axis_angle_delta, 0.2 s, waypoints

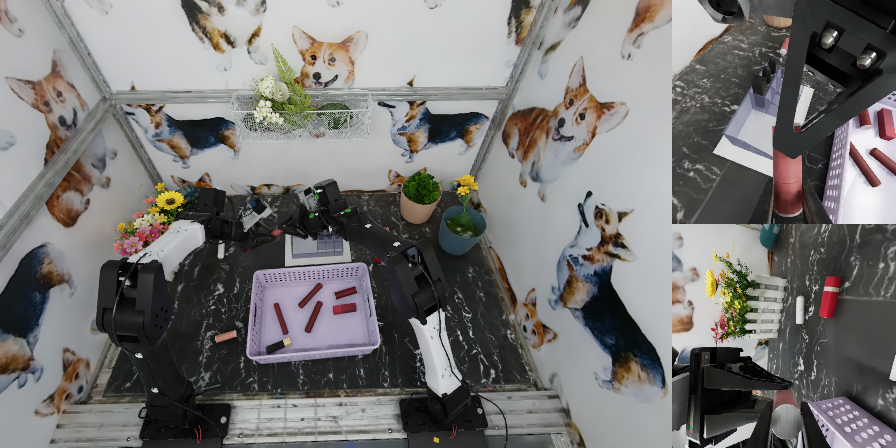R 450 90 178, 16 89 -43, 10 -45 -89, 19. L 436 129 164, 28 -79 -55, -92 -39 9, 18. Camera -129 -44 889, 64 -2 -77, -3 -100 0

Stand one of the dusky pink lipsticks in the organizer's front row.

right position: -0.2 0.0 0.1; rotation: 0.69 0.06 0.72 0.6; gripper: 0.9
left gripper: 3.5
